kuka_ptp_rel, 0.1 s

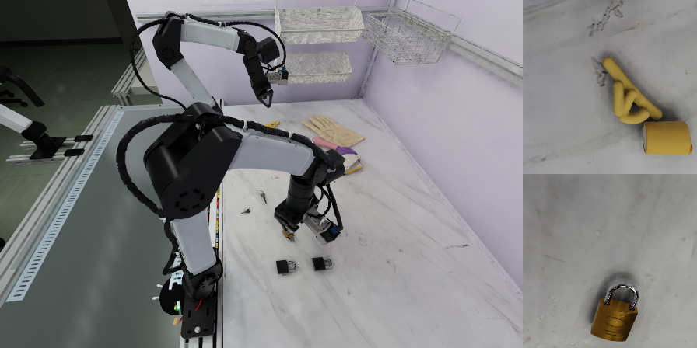R joints 27 94 62 -59 0 76, 245 -181 64, -3 -1 -100, -76 -65 3, 53. L joints 18 65 49 -54 4 9, 235 367 122, 32 5 -94, 14 -99 -1, 64. Camera 126 -501 615, 7 68 -73, 99 -10 0

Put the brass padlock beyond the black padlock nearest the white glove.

R: PTP_REL {A1 0.67, A2 0.05, A3 0.06, A4 -0.09, A5 0.05, A6 1.36}
R: GRIP(53.7)
L: GRIP(64.3)
